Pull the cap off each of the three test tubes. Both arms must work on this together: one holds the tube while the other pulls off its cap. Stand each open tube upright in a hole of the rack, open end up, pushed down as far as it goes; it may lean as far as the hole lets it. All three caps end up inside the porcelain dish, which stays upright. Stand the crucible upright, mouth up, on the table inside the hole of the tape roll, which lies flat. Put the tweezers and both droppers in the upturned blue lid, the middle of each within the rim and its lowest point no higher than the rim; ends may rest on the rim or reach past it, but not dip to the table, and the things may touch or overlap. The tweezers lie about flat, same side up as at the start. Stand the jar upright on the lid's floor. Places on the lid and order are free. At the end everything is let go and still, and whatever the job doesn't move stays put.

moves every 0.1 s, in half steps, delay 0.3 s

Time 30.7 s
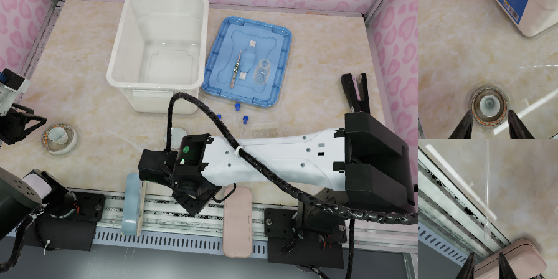C567 R497665277501600498569501572028 L397646326536576553584498445041

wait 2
R502520500
R502538500
R504550500
R506554500
R502552500
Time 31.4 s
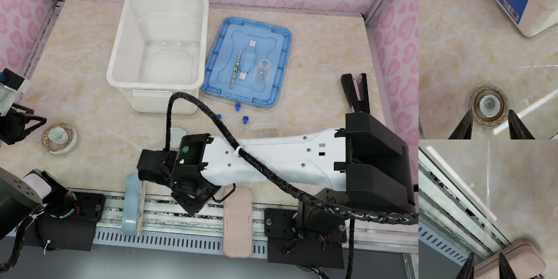C567 R496665278500600499569501572028 L397646326536576553584498445041

R500548500
R502542500
R502536500
R504534500
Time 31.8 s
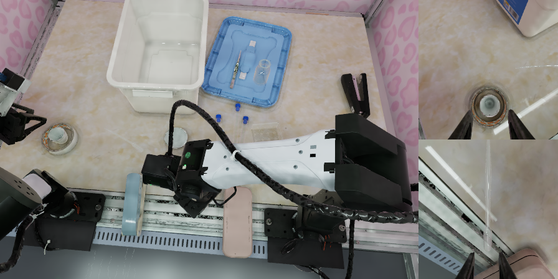C567 R497670277500600499569501572028 L397646326536576553584498445041

R504534500
R508536499
R508534499
R508530499
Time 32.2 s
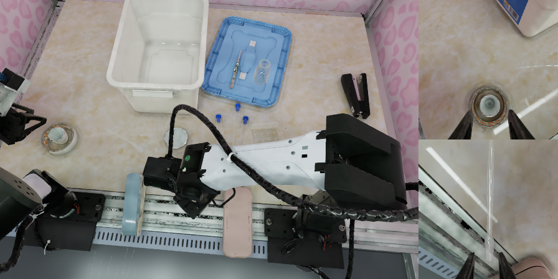C567 R496673277499600499569502573028 L397646326536576553584498445041

R508524499
R508520499
R510520499
R512520499
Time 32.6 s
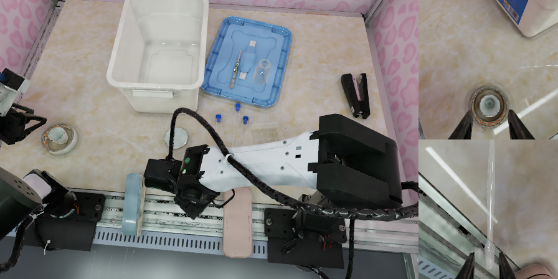C567 R496675277498600499569502573028 L397646326536576553584498445041

R512520499
R510516499
R504510502
hold
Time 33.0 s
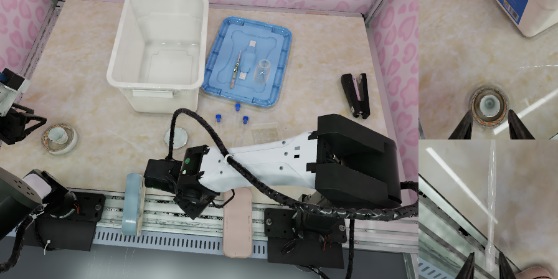C567 R496676277499600499569502573028 L397646326536576553584498445041

hold
hold
hold
hold
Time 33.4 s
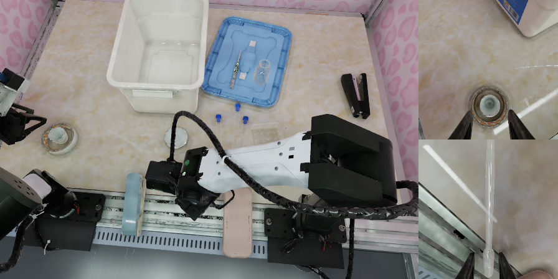C567 R497678277500600499569501573028 L397646326536576553584498445041

R502500500500502498472
R502500500500502498472
R502500498500502500489
R502500498500500500491
R502500500500500498491
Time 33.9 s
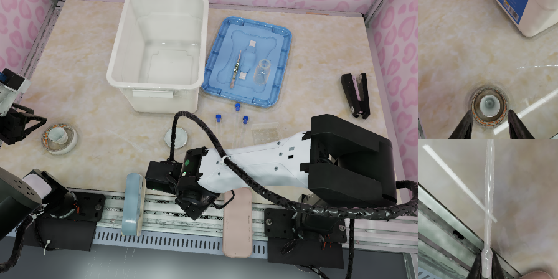C567 R497678277500600499569501573011 L397646326536576553584498445041

R502500500500500498491
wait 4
R502474500
R502450500
R500412502500502500491
R500380506
R536374525496514506491
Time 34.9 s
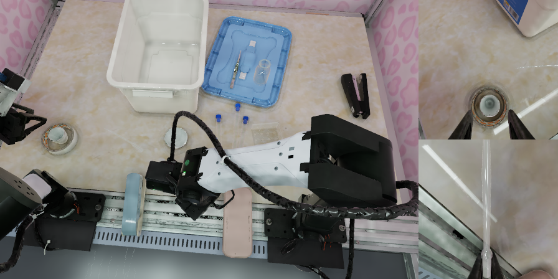C567 R497677277501600499569500572010 L397646326536576553584498445041

R578384542494524502491
R621408559488536495491
R633424560485536493491
R633432558484536495491
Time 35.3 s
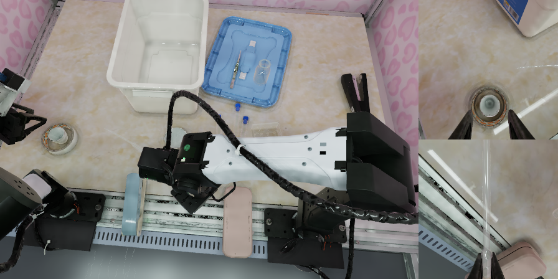C567 R497663280498600499572502569010 L397646326536576553584498445041

R631434556484532499491
R625440560484530501491
R619444565486526505491
R612456573490522507491
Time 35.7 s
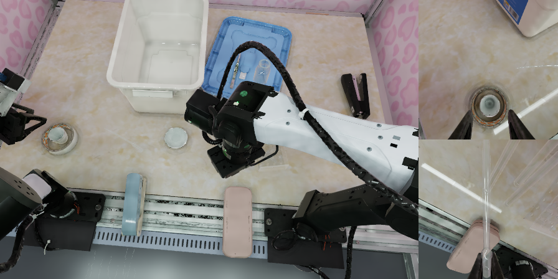C567 R517652294501600494589502546010 L397646326536576553584498445041

R607466580493518509491
R596486593497514510491
R588498601501512512491
R577512612507510513491
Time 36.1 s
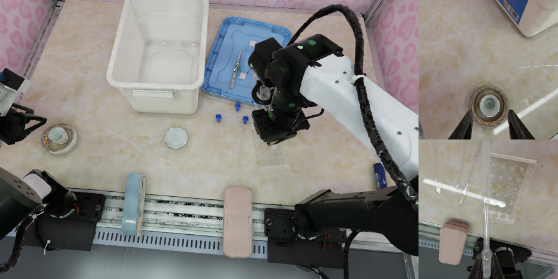C567 R538644308499599489598503521010 L397646326536576553584498445041

R568520625513510515491
R557528638519510515491
R550534647521512514491
R530534656523514510491
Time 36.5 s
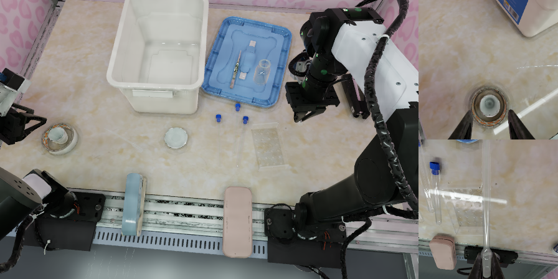C567 R555646324495599486600506505010 L397646326536576553584498445041

R517534663523516508491
R487528664520520502491
R462522659518526499491
R433516648511528493491
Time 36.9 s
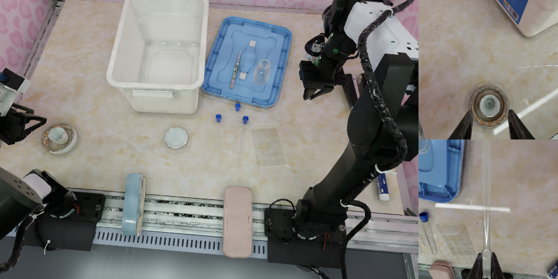C567 R564654346490599491599509495010 L397646326536576553584498445041

R416510635507528487491
R422514606503528486491
R436520575499526486491
R468534533495522490491
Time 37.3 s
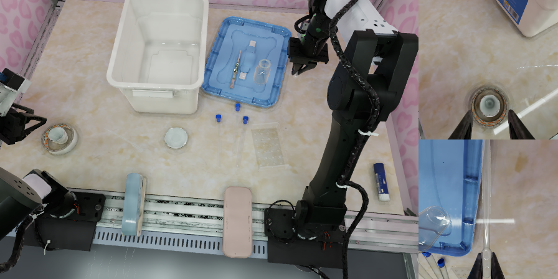C567 R558661372491600499599508486010 L397646326536576553584498445041

R491544509496516494491
R504542494496510496491
R502534502502506498491
R501520514508504499491
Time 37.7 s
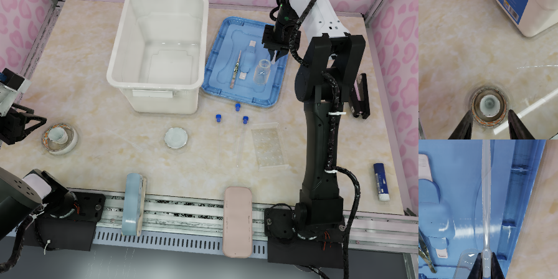C567 R547667386497600499597503477010 L397646326536576553584498445041

R499516516508502499491
R499504516508502499491
R499500510506500502491
R500498506
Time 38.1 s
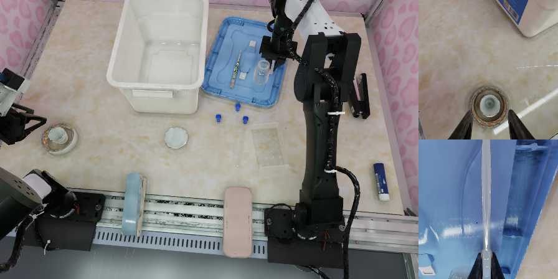C567 R548674384499600495596500474010 L397646326536576553584498445041

R500498504
R498496504
R498496502
R498496502
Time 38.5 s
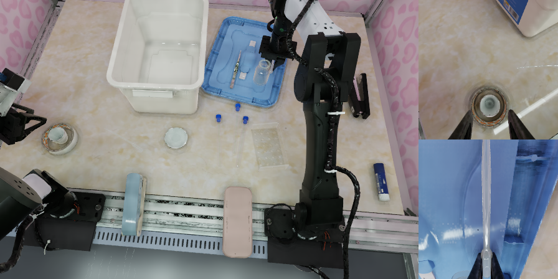C567 R548675385499600497596500473010 L397646326536576553584498445041

R498496502
R498494502
R498494502
R498494502502500500514
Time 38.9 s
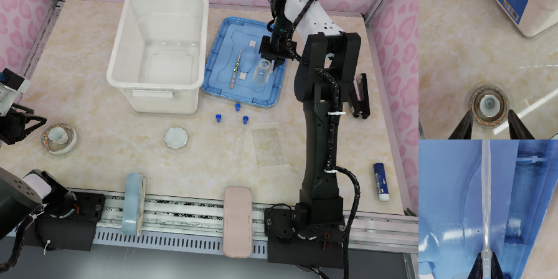C567 R548675385499600498596500473010 L397646326536576553584498445041

R498494502502500500511
R498494502502500500509
R498494502
R500494502
R500496502
